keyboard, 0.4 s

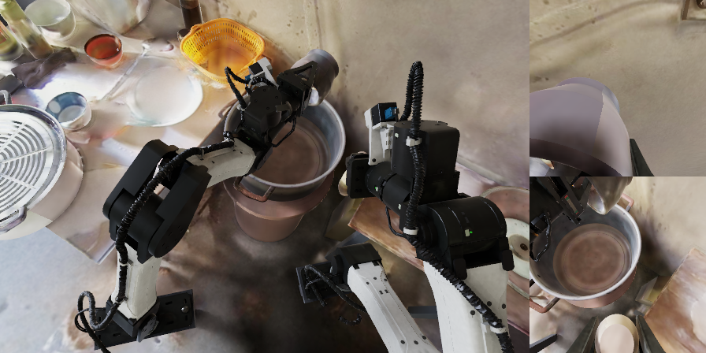R 199 467 251, -8 71 70, 99 0 11, 33. L 127 476 482, 58 -14 80, -9 -99 -10, 21. Camera 727, 5 91 42, 100 -5 0

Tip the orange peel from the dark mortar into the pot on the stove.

R> x33 L> a2 r50 s5 i9 l7 x21
